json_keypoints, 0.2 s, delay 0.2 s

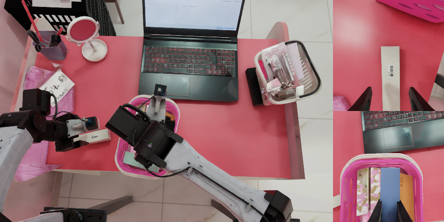R 309 44 173, 52 -1 -86, -14 -99 -8, 20. L 273 286 79, 9 -36 -93, -97 -24 0, 54. Camera 144 -8 844, 27 4 -96, 4 -100 -3
{"right": {"points": [247.6, 45.1, 276.0, 312.2, 64.3, 174.7, 306.5, 24.4, 171.6]}, "left": {"points": [262.4, 329.8, 190.0, 237.2, 277.0, 78.8, 309.2, 295.1, 78.7]}}

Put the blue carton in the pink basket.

{"right": {"points": [247.1, 49.3, 259.2, 310.5, 63.1, 156.8, 305.6, 28.2, 155.1]}, "left": {"points": [262.5, 329.9, 190.0, 237.1, 277.0, 78.9, 309.2, 295.1, 78.7]}}
